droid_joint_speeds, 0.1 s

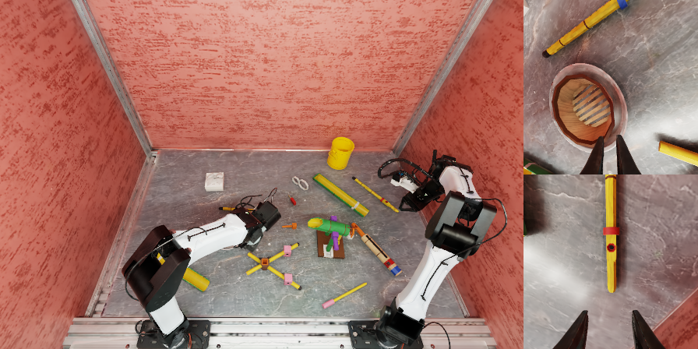R joints -29 127 107 -66 -14 -66, 408 -484 65, 17 17 -97, 61 -79 -3, 37. L joints -46 97 63 -48 -26 -15, 278 124 72, 40 21 -89, -40 -83 -38, 13. Camera -116 61 883, 63 -1 -77, 0 -100 1

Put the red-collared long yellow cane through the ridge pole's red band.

[0.00, 0.04, -0.12, 0.19, 0.00, 0.00, 0.62, 0.00, 0.00, 0.00, 0.00, 0.00, 0.00, 0.87]
